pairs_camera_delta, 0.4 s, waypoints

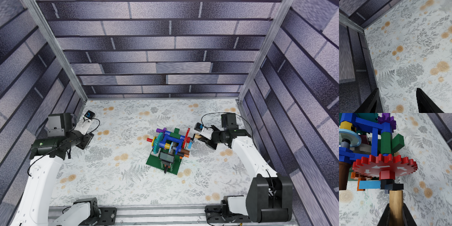R 162 127 842, -58 15 80, 37 -83 42, 18. L -379 92 738, -8 -5 100, 85 51 10, 56. Camera 903, 0 -63 -78

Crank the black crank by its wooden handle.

R: position x=-6 y=+29 z=+18 rotation rx=-3.0 ry=-0.6 rz=-0.5 grip=-18 | L: position x=+1 y=+0 z=+1 rotation rx=+0.2 ry=+0.3 rz=-0.1 grip=-1
